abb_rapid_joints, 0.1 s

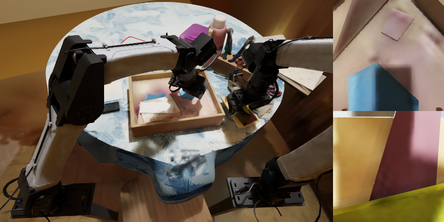R joints 3 91 58 -58 0 -11, 262 -296 55, 0 0 -100, 24 -97 0, 80. L joints -53 132 115 -49 -8 -16, 351 -114 76, 36 -24 -90, -57 -82 -2, 85. Camera -86 -1 547, 58 -4 -81, -4 -100 2
T_ROB_R: MoveAbsJ [3.0,90.7,58.3,-57.7,0.0,-11.4], vmax, fine, tool0;
T_ROB_R: g_MoveTo 80.2;
T_ROB_L: MoveAbsJ [-53.2,132.4,115.4,-48.7,-8.4,-16.2], vmax, fine, tool0;
T_ROB_L: g_MoveTo 84.6;

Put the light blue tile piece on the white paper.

T_ROB_R: g_MoveTo 39.7;
T_ROB_L: MoveAbsJ [-52.5,133.0,112.8,-46.4,-6.9,-15.6], vmax, fine, tool0;
T_ROB_L: g_MoveTo 83.3;
